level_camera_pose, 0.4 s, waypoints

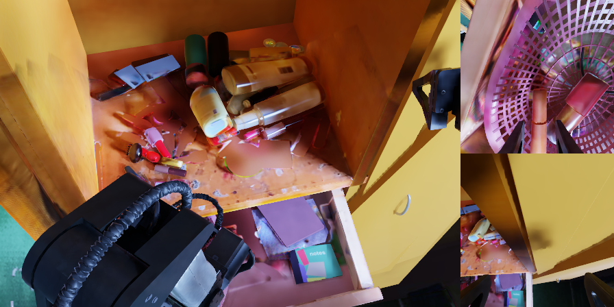R 280 402 390, -17 56 81, 98 3 19, 94. L -103 793 263, -33 87 36, 75 1 66, 33. Camera 705, 0 82 57, 100 0 0
R570601347483556581598503519094 L474698316467587536575501566033

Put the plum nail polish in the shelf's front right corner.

L475665318467588534578506562033
